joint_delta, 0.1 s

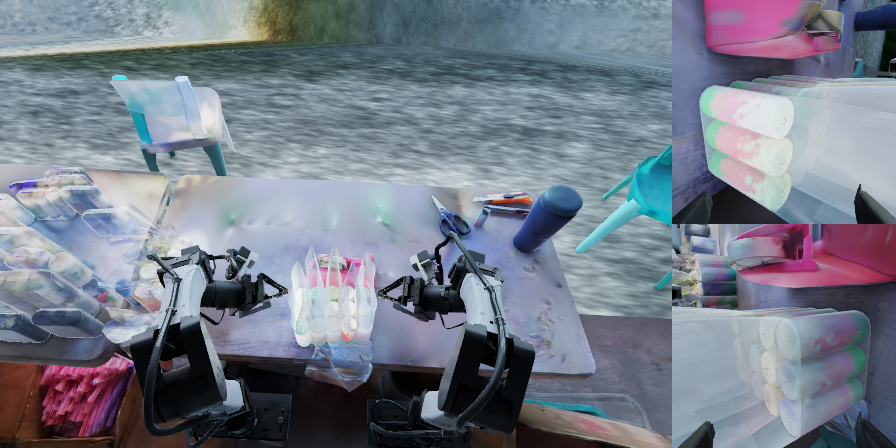R joints -17 87 53 -65 -57 -17, 247 -125 142, 16 83 -54, 1 -55 -84, 78. L joints 22 85 52 -69 57 20, 236 145 144, 21 -81 -54, 4 -55 84, 79. Camera -86 -9 947, 55 2 -83, 5 -100 1

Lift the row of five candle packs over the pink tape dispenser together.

done
